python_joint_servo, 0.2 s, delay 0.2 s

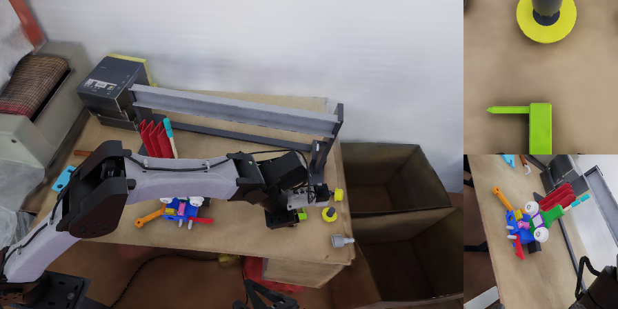R joints 107 76 34 16 57 -29, 33 -47 170, 65 72 -26, 59 -26 76, 43. L joints -62 141 115 -34 7 12, 258 -132 14, 12 -49 -86, -97 -23 0, 45. Camera -49 -39 673, 57 10 -81, 17 -99 0
right.servo_j([1.871, 1.332, 0.587, 0.286, 0.989, -0.510])
right.gripper.move(0.043)
left.servo_j([-1.081, 2.457, 2.012, -0.599, 0.130, 0.215])
left.gripper.move(0.045)

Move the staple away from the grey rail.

left.servo_j([-1.082, 2.455, 2.021, -0.605, 0.130, 0.214])
left.gripper.move(0.000)
